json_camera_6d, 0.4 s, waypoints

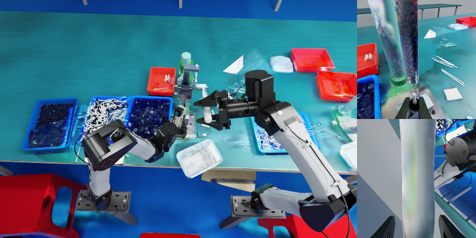R 62 -20 662, -96 10 26, 21 86 47, 56. L 20 -11 971, 43 -63 65, 90 39 -21, 12. Camera 904, 1 -52 -85
{"right": {"position": [0.062, -0.020, 0.662], "rotation": [0.179, -0.504, 0.845, 0.211, 0.859, 0.467], "gripper": 0.056}, "left": {"position": [0.020, -0.011, 0.971], "rotation": [0.121, -0.674, -0.729, 0.897, 0.389, -0.211], "gripper": 0.012}}

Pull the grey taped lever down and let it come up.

{"right": {"position": [0.062, -0.020, 0.662], "rotation": [0.179, -0.503, 0.846, 0.212, 0.859, 0.466], "gripper": 0.018}, "left": {"position": [0.018, -0.007, 0.977], "rotation": [0.121, -0.674, -0.728, 0.897, 0.389, -0.211], "gripper": 0.000}}
